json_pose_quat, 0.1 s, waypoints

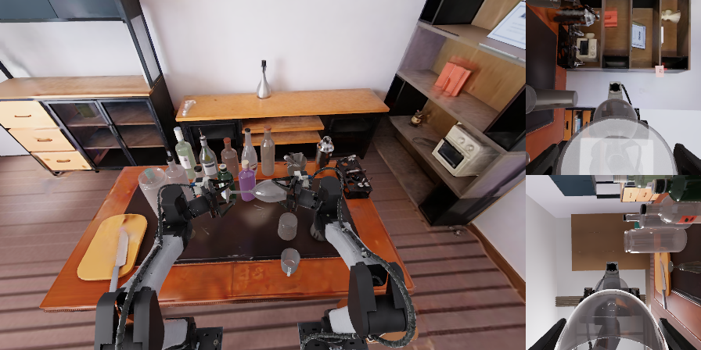R 375 -64 314, 43 90 -1, -2 0 -100, 74. L 363 83 317, 49 -87 -2, 3 -1 100, 92. Camera -102 -6 872, 70 -3 -72, -4 -100 0
{"right": {"position": [0.375, -0.064, 0.314], "rotation": [0.687, -0.693, 0.162, -0.149], "gripper": 0.074}, "left": {"position": [0.363, 0.083, 0.317], "rotation": [0.678, 0.690, 0.190, 0.168], "gripper": 0.092}}

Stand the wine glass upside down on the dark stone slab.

{"right": {"rotation": [0.687, -0.693, 0.159, -0.151], "gripper": 0.033}, "left": {"position": [0.367, 0.085, 0.316], "rotation": [0.674, 0.690, 0.193, 0.179], "gripper": 0.093}}
